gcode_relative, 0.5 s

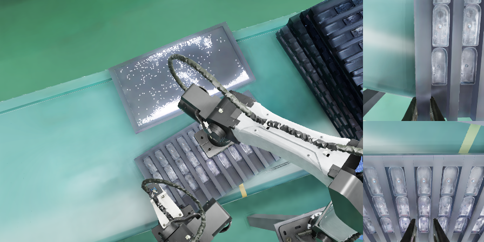R 273 -72 54, 0 0 -100, 25 -97 0, 24. L 137 87 27, 32 9 -94, 25 -97 -1, 18. Camera 143 60 860, 25 -8 -96, -31 -95 0

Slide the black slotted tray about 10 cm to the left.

T1 G91 G1 X-65.6 Y-55.2 Z-0.2 A2.8 B-10.3 C0.2 S24.8
T2 G91 G1 X0.0 Y0.0 Z0.0 A0.0 B0.0 C0.0 S15.5
